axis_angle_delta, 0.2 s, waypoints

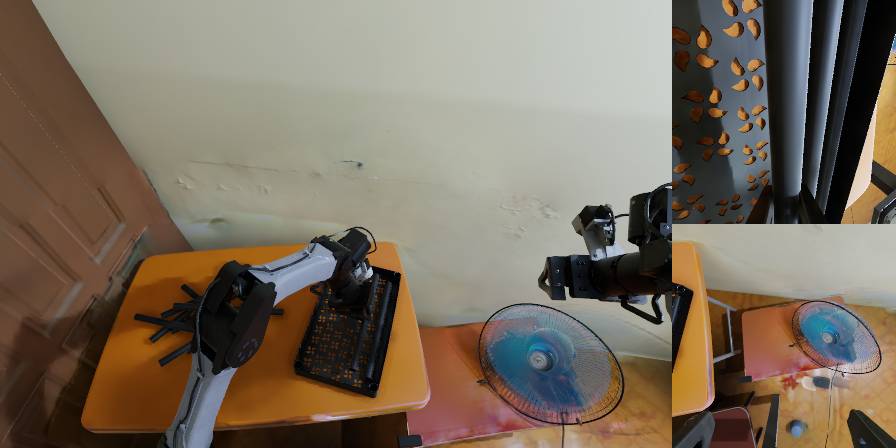R 283 -353 310, 49 -1 -87, 0 -100 1, 92. L 343 -10 43, -10 -44 -89, -19 -87 45, 16. Camera -85 34 819, 68 4 -73, 6 -100 0

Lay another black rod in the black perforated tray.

right position: 0.0 0.0 0.0
left position: -0.4 -1.4 -1.3; rotation: -0.95 0.26 -0.20 2.6; gripper: 0.0
